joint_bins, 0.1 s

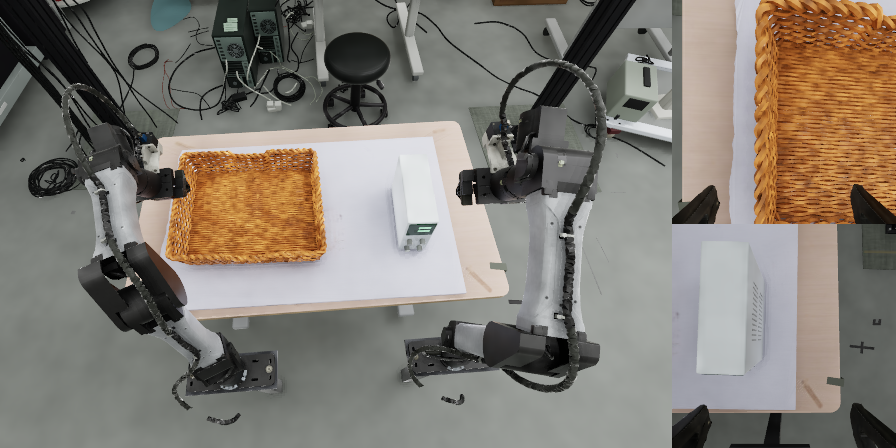R joints -13 77 97 -84 -7 -11, 272 -304 283, 45 1 -89, -1 -100 -2, 93. L joints 22 104 97 -61 11 18, 403 387 167, 41 -5 -91, 2 -100 6, 87. Camera -94 12 894, 46 -2 -89, -8 -100 -1

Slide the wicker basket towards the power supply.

128 128 128 128 128 128 255 129 135 132 130 129 128 230
